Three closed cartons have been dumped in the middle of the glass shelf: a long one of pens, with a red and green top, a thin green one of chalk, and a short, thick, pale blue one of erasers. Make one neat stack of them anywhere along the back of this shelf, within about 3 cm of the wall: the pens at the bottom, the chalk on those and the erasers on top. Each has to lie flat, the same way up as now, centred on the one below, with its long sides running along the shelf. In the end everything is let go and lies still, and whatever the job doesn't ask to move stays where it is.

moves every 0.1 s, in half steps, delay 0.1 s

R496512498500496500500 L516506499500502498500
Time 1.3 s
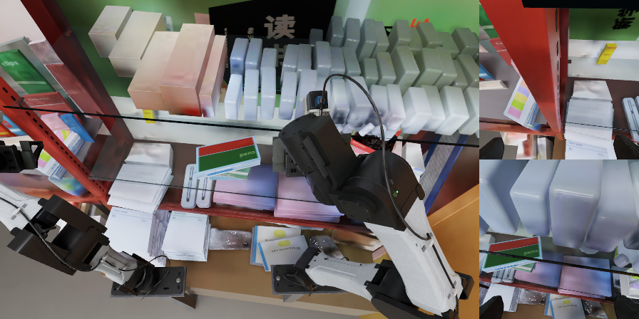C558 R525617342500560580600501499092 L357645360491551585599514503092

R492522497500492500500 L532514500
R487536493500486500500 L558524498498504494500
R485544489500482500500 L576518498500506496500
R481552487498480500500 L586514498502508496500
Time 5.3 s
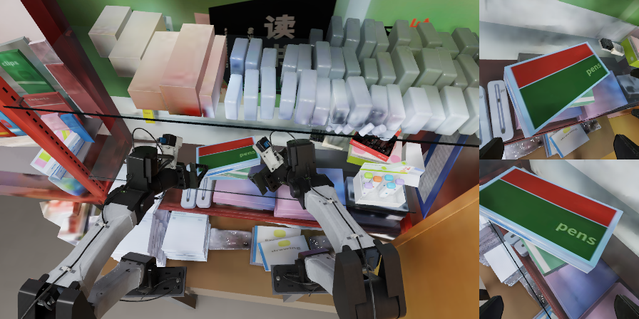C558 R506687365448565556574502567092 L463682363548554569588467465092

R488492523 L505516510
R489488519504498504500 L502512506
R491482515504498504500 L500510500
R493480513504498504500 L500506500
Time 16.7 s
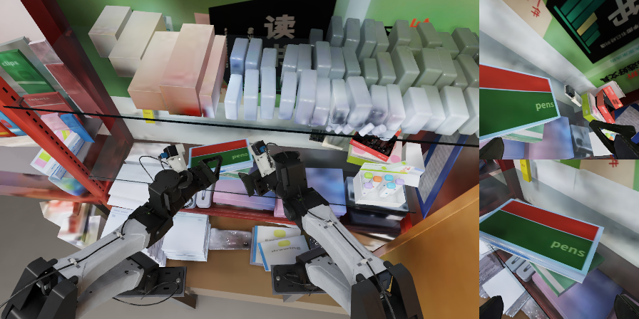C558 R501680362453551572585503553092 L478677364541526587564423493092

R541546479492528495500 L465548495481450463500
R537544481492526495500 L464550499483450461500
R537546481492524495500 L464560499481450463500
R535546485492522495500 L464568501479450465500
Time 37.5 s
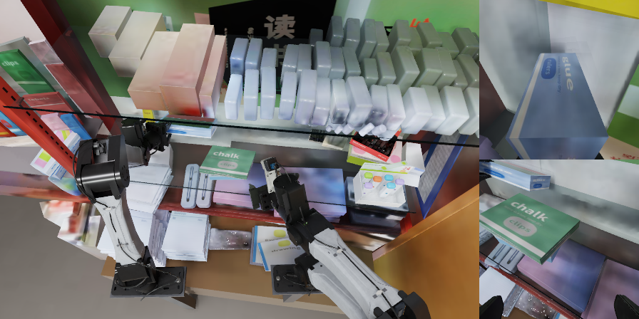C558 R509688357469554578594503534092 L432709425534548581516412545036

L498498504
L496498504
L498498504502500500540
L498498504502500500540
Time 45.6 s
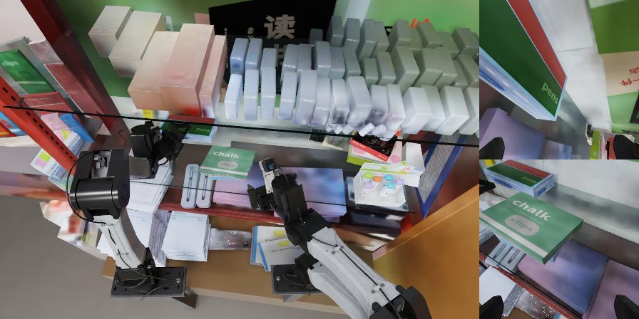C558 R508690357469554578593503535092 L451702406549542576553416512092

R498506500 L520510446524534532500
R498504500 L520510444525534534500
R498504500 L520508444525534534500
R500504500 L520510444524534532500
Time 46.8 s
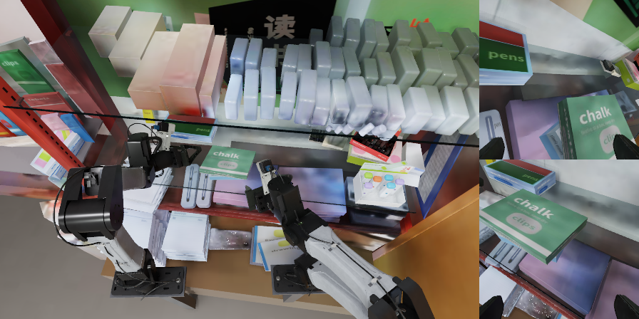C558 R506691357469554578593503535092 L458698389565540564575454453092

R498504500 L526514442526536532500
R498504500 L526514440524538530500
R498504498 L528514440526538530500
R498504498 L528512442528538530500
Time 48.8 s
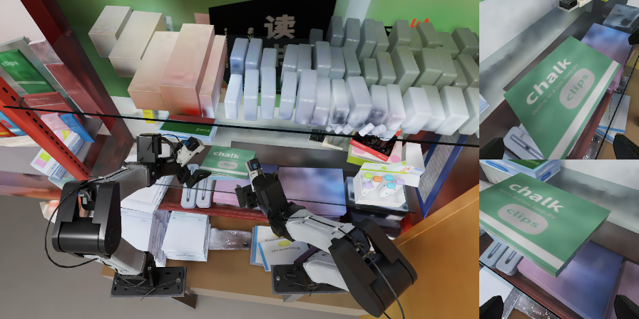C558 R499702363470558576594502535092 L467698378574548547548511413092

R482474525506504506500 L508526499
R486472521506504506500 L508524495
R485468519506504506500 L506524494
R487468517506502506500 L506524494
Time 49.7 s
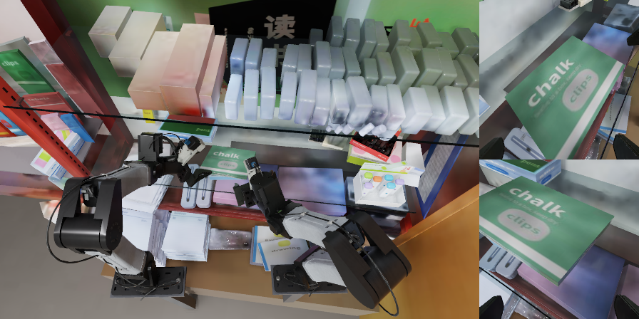C558 R498702365470558576594502535092 L468699379575548546547510413092

R487472517506502506500 L504518494
R487470517506502506500 L504510494
R487472517506502506500 L504510494
R487470517506502506500 L502510494
R487470517506502506500 L502510494
R487470517506502506500 L502510494
R489470517506502506500 L502510494
R487470517506502506500 L502510494
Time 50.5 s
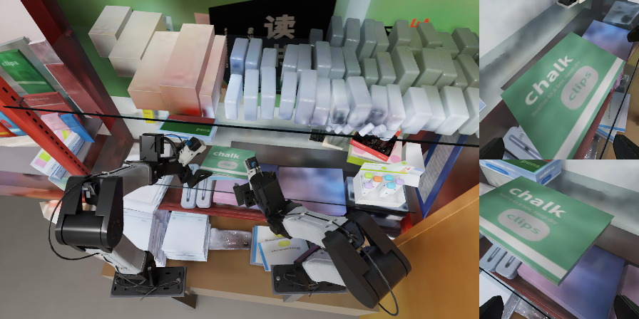C558 R498701365470557576594502535092 L468700379575549545547510412092

R491478513504502504500 L502510494
R493482509 L502510494
R493482509 L502508494
R493482509 L500506496
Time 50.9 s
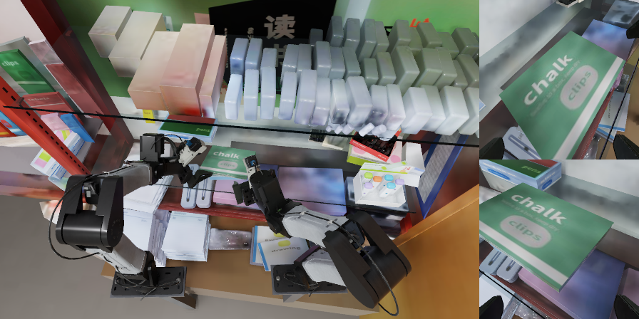C558 R498700365470557577594502535092 L468701378575549545547510412092

R493482509 L500506496
R493482509 L500506496
R496486506 L500504496
R500494504 L500504496
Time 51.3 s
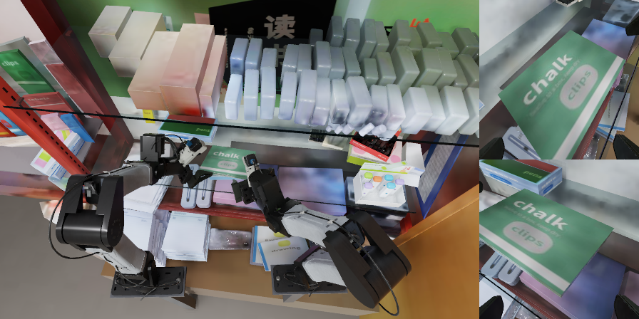C558 R497698366470555578594503535092 L468701378575549545546510412092

L500504496
L500504496
R495506508502502502500 L502520494496498500500
R489516517 L501538492494498500500
R485528519 L504548494492498501500
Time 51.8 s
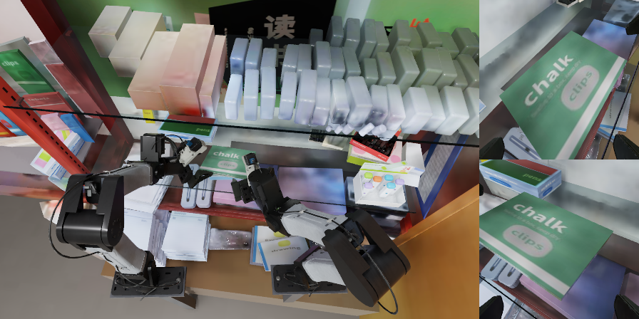C558 R496699368470554579594504534092 L469702379574549546546512412092

R485532517 L504546496490498501500
R485526515 L502534500492498499500
R491516511 L502522498494498498500
R493512509 L502518498494498498500
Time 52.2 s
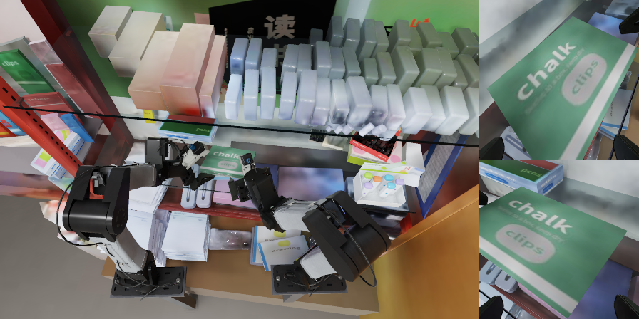C558 R494704370470555578594503534092 L469708380574550544546510412092

R493510509 L502516500
R491512511 L502518500
R492512507 L500514500
R496508502 L500504504498498498500
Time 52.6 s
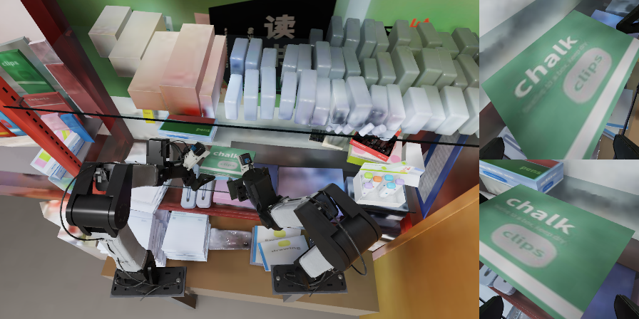C558 R493706372470555578594503534092 L469711380574551544546509412092

R498504500 L501496510502498498500
R498504500 L501492510
R498504498 L501494508
R498504498 L500494506
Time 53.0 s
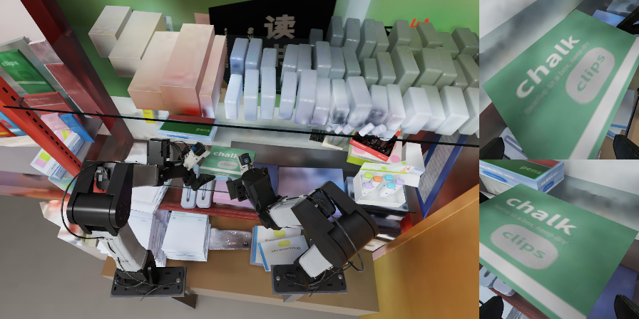C558 R492706372470555578594503534092 L469710380574550545546510412092

L500494506
L500494506
L500494506
L500494506
L500494506
L500496506
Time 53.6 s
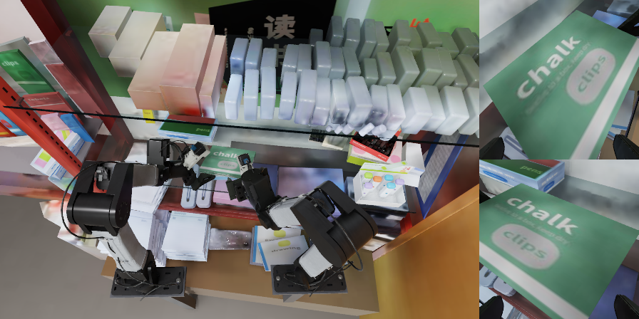C558 R492706372470554578594503534092 L469710381574550545546510412092

hold
hold
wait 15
R496502502498500498500 L507504487498500500500
R490502505 L514508477496500500500
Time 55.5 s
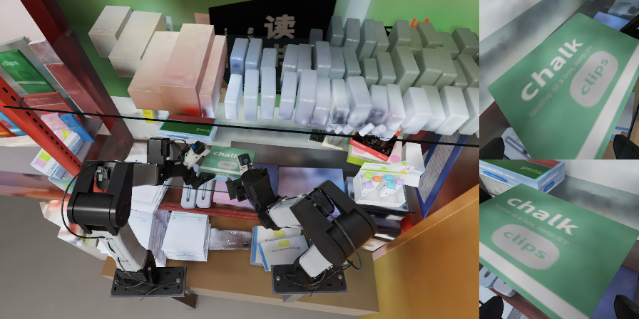C558 R492706372470554578594503534092 L470710382574549545547510412092

R466492505498492504500 L533506459494508494500
R444480504501484508500 L546502444491516491500
R434470505503480512500 L546494444493518486500
R430464503503476516500 L550488440493524484500
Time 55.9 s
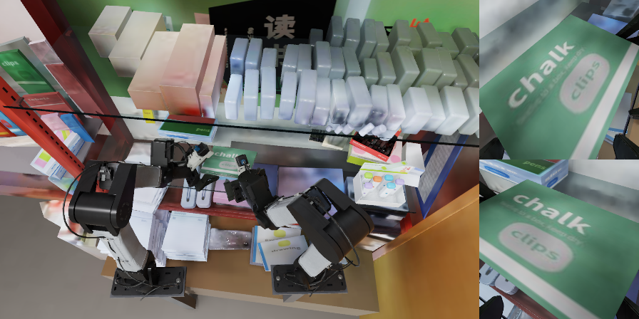C558 R491707372471556578594502534092 L473710380575549544546509412092

R430464501503476516500 L548488440493524484500
R430462501503474516500 L548486442493524486500
R430454501503474516500 L548478442495526484500
R430446503505474518500 L548472444497526484500
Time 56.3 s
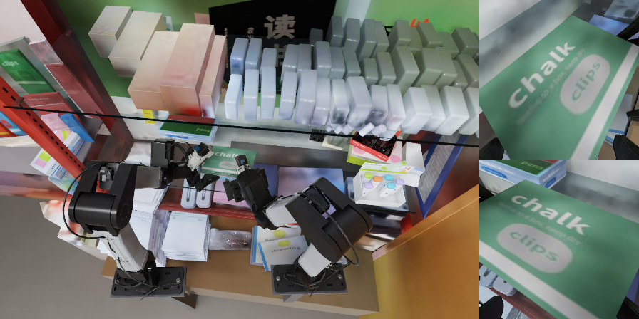C558 R491708372472556578595502533092 L473710380575549545547509412092

R430434503507474519500 L548462446499528484500
R430422503510472521500 L550452450501528484500
R430416503512472521500 L551440456505528484500
R428410505512472523500 L552432466509528481500
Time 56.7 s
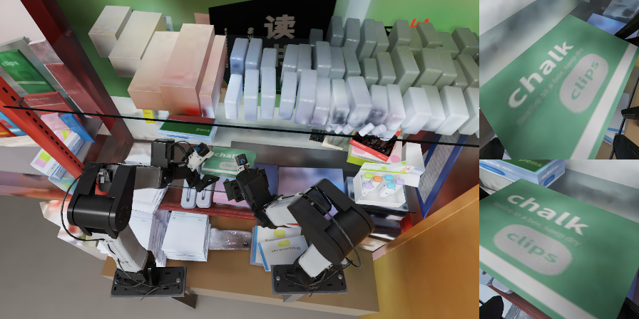C558 R491707371473557577595502532092 L473709378575550543546507412092

R426408506514472523500 L550426472511528481500
R426408506512472521500 L550428472509528481500
R428416505512472521500 L550438466509528481500
R428422505512472521500 L549448462507526483500
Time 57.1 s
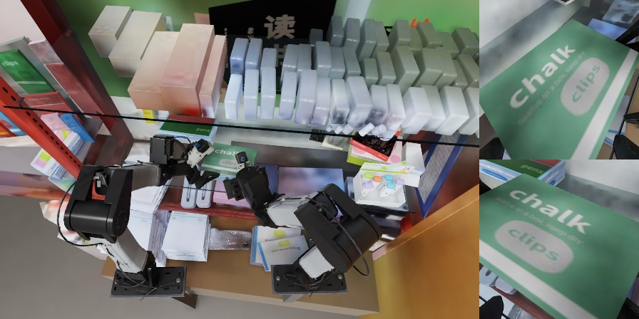C558 R491704372472557577595502532092 L474704380575549544546509412092

R428428505512472521500 L547456460505526484500
R428428505512472521500 L547458458505526484500
R428428505512472521500 L547460458505528484500
R430428505512474521500 L547460458505528484500
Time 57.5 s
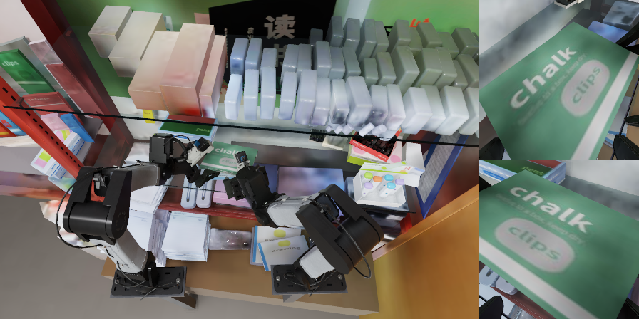C558 R491704371472557577595502532092 L474704380575548545546510412092

R428428505512474521500 L547460458505526484500
R430428505512474521500 L547460458505526484500
R417432516511472519500 L536470469503526484500
R406436527509470519500 L522480478501526484500
R391436540509470519500 L511478491501526484500
R387440543509468517500 L508482495501528482500
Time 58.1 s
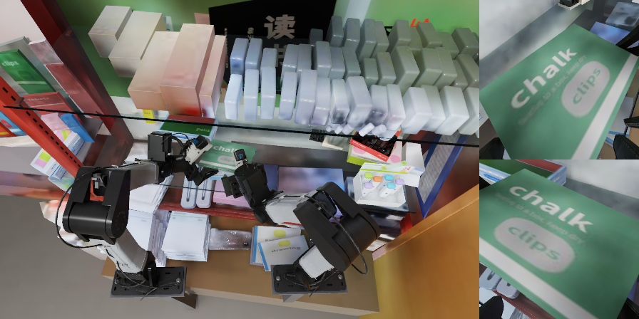C558 R488703375472557577594503533092 L471703383575548546547510412092

R379438549509468517500 L504480506503528482500
R372436556509468519500 L499478514505526482500
R366436558509466519500 L496478522505526482500
R364436558509466517500 L496478524505526482500
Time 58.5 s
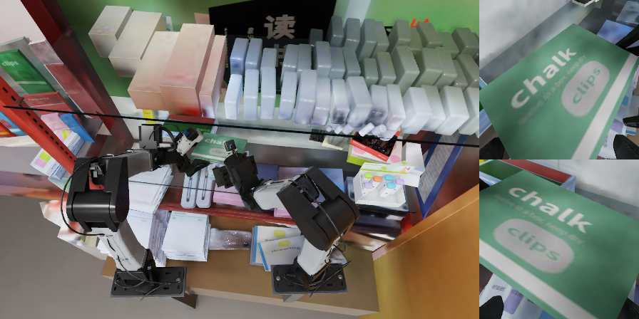C558 R480703384471557577594503534092 L462703392574549547549509413092

R379436539509466517500 L511478507507526481500
R377436539511466517500 L513476509507526481500
R373436542509464515500 L509476515505526482500
R378438535509464515500 L515478509504526480500
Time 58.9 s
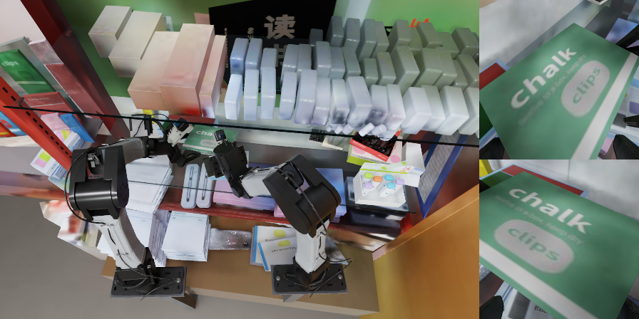C558 R472703393470557577594504534092 L454703401573549547549509414092

R374434536511464517500 L515478513506524479500
R368436538511464515500 L511476519506524479500
R376436531509464515500 L519478513506524479500
R374436530509464515500 L517478517506524479500
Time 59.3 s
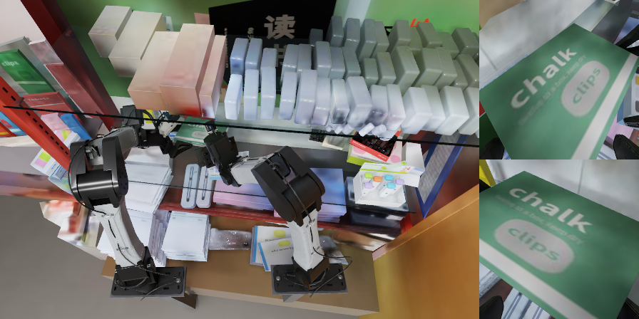C558 R464702402468556576593504536092 L446702410573548549550511414092

R368436534509462515500 L516478523505522482500
R374436526511462515500 L521478516507522481500
R377436521511462515500 L525480512506522479500
R381438515509464513500 L531482510504524480500
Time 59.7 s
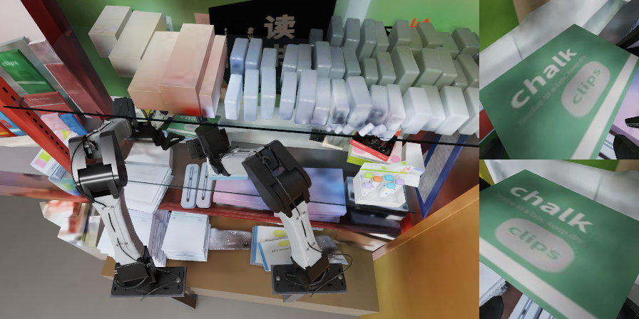C558 R457702409467556576593504537092 L439702417572548550551512415092

R381438515509464515500 L531484510504522480500
R386440509511464515500 L537486505506522479500
R390440502511464515500 L542486501504522480500
R394442498509464513500 L546488497502522480500
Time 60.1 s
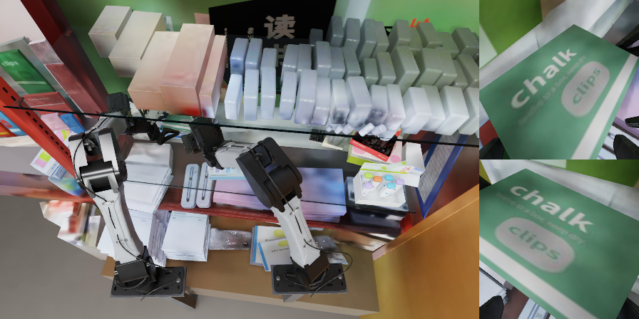C558 R452703415466556576593504538092 L434702423572548550551512415092

R397442494509464513500 L550490492502522480500
R403440487509464513500 L555488486504522480500
R405442485509464515500 L557490484502522480500
R405444485509466515500 L557492486502522480500
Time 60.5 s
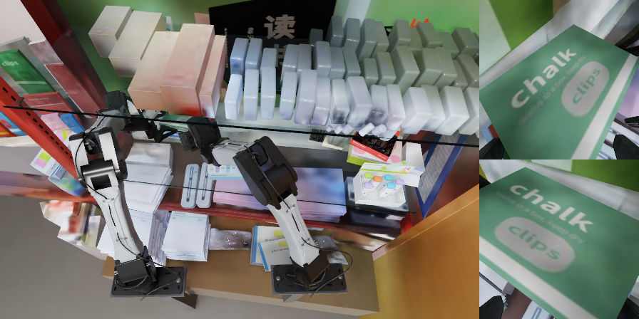C558 R450704417466556576592504538092 L432703425572548550551513415092

R405446487509466515500 L555496488502522480500
R407448487509466513500 L555498486502520480500
R408444483509466515500 L557494482500520480500
R410438481511466515500 L560490477500520480500
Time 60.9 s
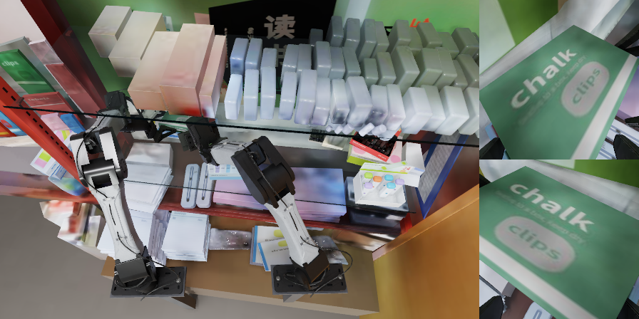C558 R449705418466556575592504538092 L431704426572548550551513415092

R412436481511466515500 L561486479502520480500
R412436481511466515500 L563486479502520480500
R412436481511466515500 L562486477500520480500
R412436481511466515500 L562486477500520480500
R412436481511466515500 L562486477500520480500
R412436481511466515500 L562486477500520480500
R413438487511472515500 L563502481500524480500
R413440493513476515500 L563518485500526480500
R413452491513476515500 L563530481498526480500
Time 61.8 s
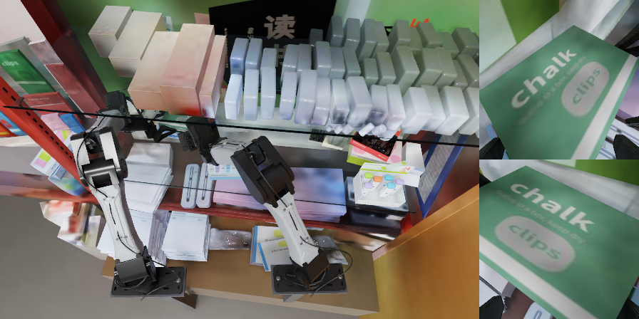C558 R449706419467556576593504538092 L431705427573548550550513414092

R415456486511474515500 L564534473496522480500
R417454484511474515500 L564526471496520480500
R416450482511472517500 L566518469496520480500
R416448482509472517500 L568514467496520480500
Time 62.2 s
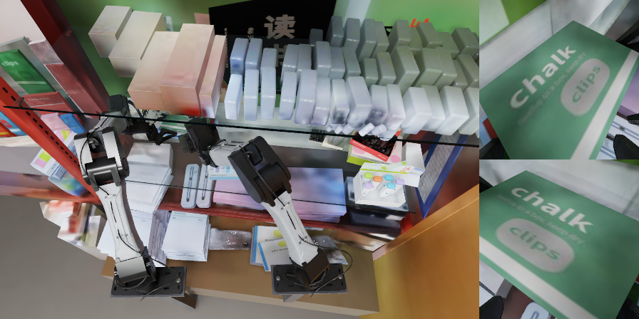C558 R449709419468556577593503536092 L431710428573548549549512414092

R418454478507472516500 L568520465495520480500
R418458476507470516500 L568522465493520481500
R418464476505470516500 L568524465493520481500
R418470474503470514500 L567524463493520481500
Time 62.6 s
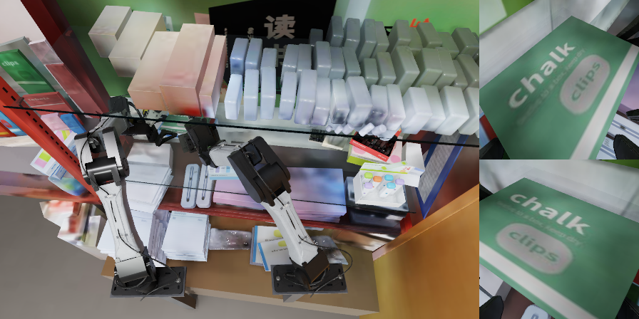C558 R449709420469555577593502536093 L431713427573548548549511414092

R420474472503470514500 L569520463493520481500
R420472472503470514500 L569520463493518481500
R420474472503470514500 L569520463493518481500
R420472470501468514500 L569520463491518481500
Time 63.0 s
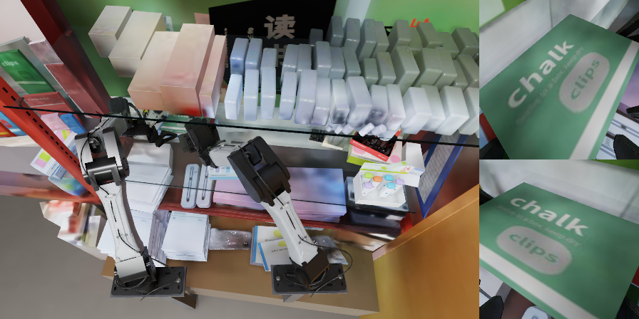C558 R449709420469555578593502536093 L431713427574547549549512414092

R420474470501468514500 L569518463489518483500
R418474470501468514500 L569518463491518483500
R420474470501468514500 L568518465491518483500
R420474470501468514500 L570518465491518483500
R420474470501468514500 L568518465491518483500
R442470476501476510500 L550496474493514488500
R467468482501482508500 L533474487495510492500
R467468482501482508500 L531474488498510494500
R481474487500488506500 L520478495502508496500
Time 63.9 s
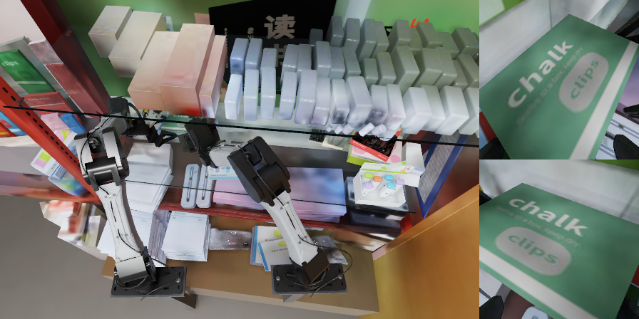C558 R449709420469555578593502536093 L431712426573549547549509414092

R496480494500494502500 L506484498504504500500
R512476493502496502500 L492486501502502500500
R525470492 L478490502
R533454483 L472462498504502502500
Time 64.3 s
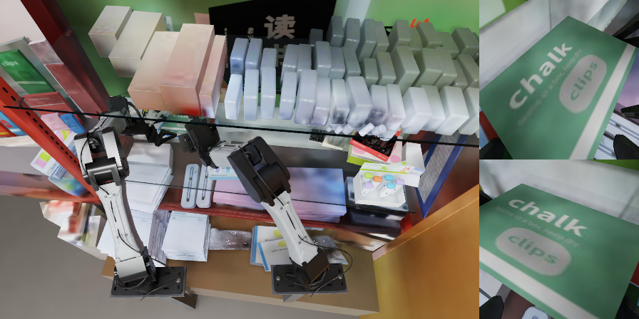C558 R450709418468555577593503536093 L430710427573550546549509413092

R530438478500496500500 L471444492506502502500
R538424469504494502500 L482442471504498500500
R549414460508490505500 L499440456504496498500
R542430471508490505500 L507444457
